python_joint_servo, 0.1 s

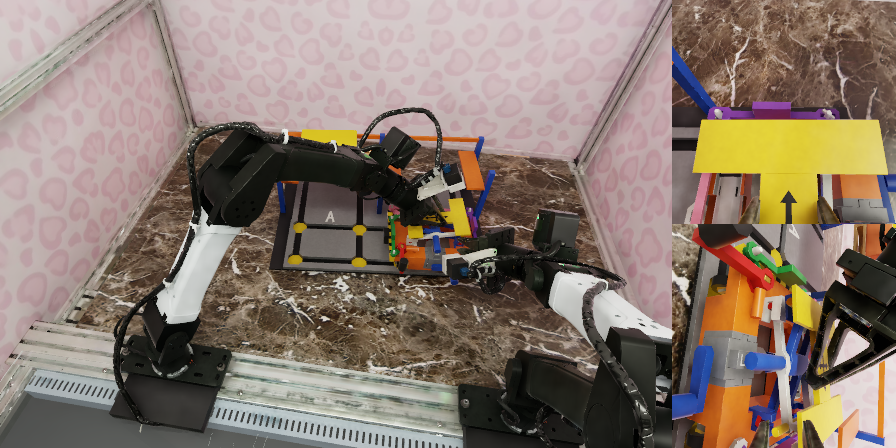R joints -3 53 20 -5 -40 -103, 266 -205 126, 62 61 -49, 52 15 84, 19. L joints -44 124 96 -13 30 28, 349 -163 114, 8 -79 -60, -100 -10 -1, 30. Camera -278 -32 746, 67 10 -74, 15 -99 0
right.servo_j([-0.044, 0.933, 0.353, -0.080, -0.692, -1.803])
right.gripper.move(0.019)
left.servo_j([-0.775, 2.167, 1.671, -0.225, 0.529, 0.481])
left.gripper.move(0.030)

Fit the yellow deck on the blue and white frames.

right.gripper.move(0.020)
left.servo_j([-0.775, 2.178, 1.691, -0.255, 0.533, 0.499])
left.gripper.move(0.026)
